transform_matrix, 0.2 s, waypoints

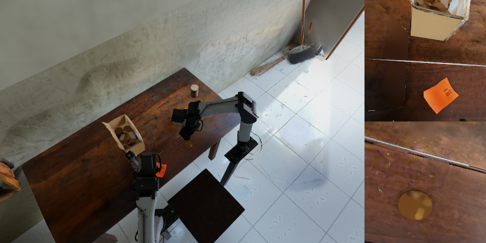R 246 -105 98, 7 2 -100, 25 -97 0, 68. L 197 219 235, 62 -12 -77, 3 -99 17, 51. Camera -175 300 1147, 41 -35 -84, -65 -76 0
right matrix: 0.967 0.246 0.069 0.246 0.245 -0.969 0.022 -0.105 0.072 -0.005 -0.997 0.098; gripper: 0.068
left matrix: 0.780 0.027 0.625 0.197 0.127 -0.985 -0.116 0.219 0.613 0.170 -0.772 0.235; gripper: 0.051

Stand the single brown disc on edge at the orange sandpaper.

right matrix: 0.966 0.256 0.023 0.239 0.256 -0.967 0.007 -0.096 0.024 -0.001 -1.000 0.079
left matrix: 0.758 0.057 0.650 0.195 0.157 -0.983 -0.096 0.215 0.633 0.174 -0.754 0.231; gripper: 0.050
